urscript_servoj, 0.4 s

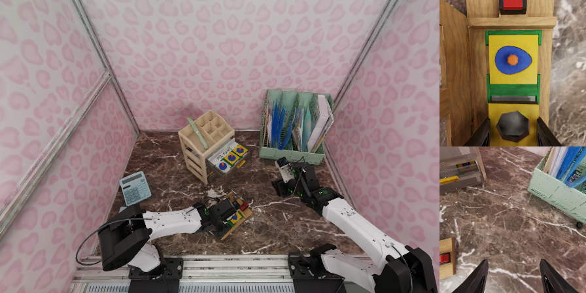R joints 20 63 40 -23 0 -6, 301 -198 153, 67 24 -71, 40 -91 7, 63. L joints -60 85 41 -27 -3 -9, 153 53 35, 21 -26 -94, -78 -63 0, 49. Camera -117 55 887, 64 1 -77, 0 -100 -1
servoj([0.3531, 1.0976, 0.7066, -0.3950, 0.0067, -0.1013]) # right
rq_move(87) # right
servoj([-1.0543, 1.4840, 0.7207, -0.4718, -0.0605, -0.1600]) # left
rq_move(124) # left

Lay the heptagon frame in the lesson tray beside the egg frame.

rq_move(85) # right
servoj([-1.0456, 1.4920, 0.7207, -0.4592, -0.0540, -0.1604]) # left
rq_move(153) # left
